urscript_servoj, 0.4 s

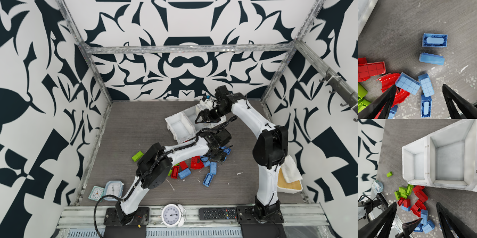R joints 19 120 112 -61 -33 5, 424 -63 178, 10 61 -79, 37 -75 -54, 74. L joints -60 125 103 -50 -5 -30, 270 -116 83, 23 -22 -95, -48 -88 9, 89. Camera -97 63 884, 61 0 -79, -1 -100 -1
servoj([0.3278, 2.0986, 1.9473, -1.0671, -0.5697, 0.0789]) # right
rq_move(52) # right
servoj([-1.0405, 2.1842, 1.8012, -0.8713, -0.0828, -0.5226]) # left
rq_move(10) # left

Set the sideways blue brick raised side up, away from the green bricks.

rq_move(50) # right
servoj([-1.0695, 2.2891, 1.9825, -0.8926, -0.1040, -0.3897]) # left
rq_move(9) # left
